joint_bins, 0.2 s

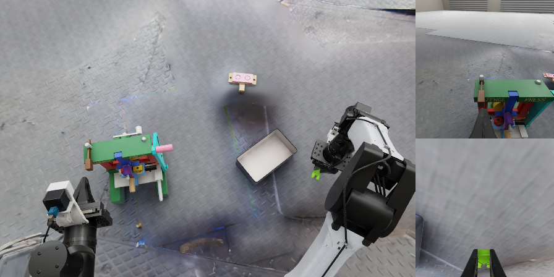R joints -45 138 96 -57 0 -3, 283 -449 46, -12 11 -99, -68 -73 0, 15. L joints 0 65 20 32 8 1, 360 147 286, 97 -12 -22, -12 -99 0, 0. Camera 165 -64 875, 34 -10 -93, -29 -96 0

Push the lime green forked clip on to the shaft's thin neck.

133 104 99 147 120 133 0 125 126 151 79 124 114 0
